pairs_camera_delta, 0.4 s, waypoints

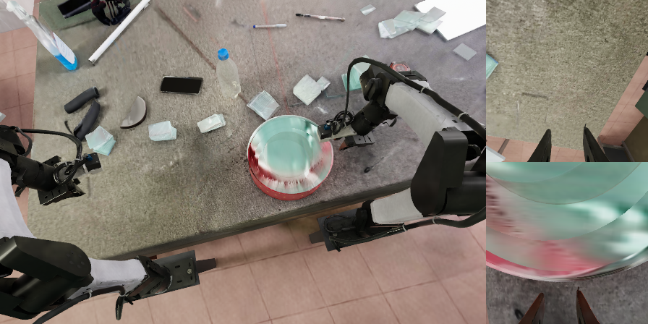R 286 -56 738, -22 41 88, -20 -91 37, 29. L -431 67 653, 11 32 94, 46 82 -33, 29. Camera 776, -9 -34 -94

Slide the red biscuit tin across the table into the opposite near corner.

R: position x=-10 y=+6 z=+15 rotation rx=-0.1 ry=-1.7 rz=-0.1 grip=-1 | L: position x=-14 y=+4 z=-5 rotation rx=-0.5 ry=-0.3 rz=+4.0 grip=-1
